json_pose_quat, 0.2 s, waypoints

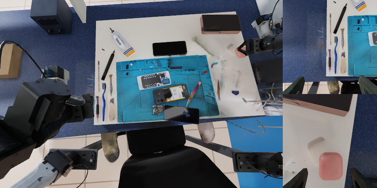R 519 -401 49, 40 8 -91, 23 -97 2, 73. L 226 309 202, 48 3 -88, 9 -100 1, 91. Camera 160 100 608, 22 1 -98, 1 -100 -1
{"right": {"position": [0.519, -0.401, 0.049], "rotation": [0.015, -0.971, -0.114, -0.209], "gripper": 0.073}, "left": {"position": [0.226, 0.309, 0.202], "rotation": [0.005, -0.968, -0.047, -0.247], "gripper": 0.091}}

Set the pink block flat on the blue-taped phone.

{"right": {"position": [0.518, -0.406, 0.034], "rotation": [0.016, -0.974, -0.113, -0.195], "gripper": 0.072}, "left": {"rotation": [0.006, -0.968, -0.047, -0.247], "gripper": 0.092}}
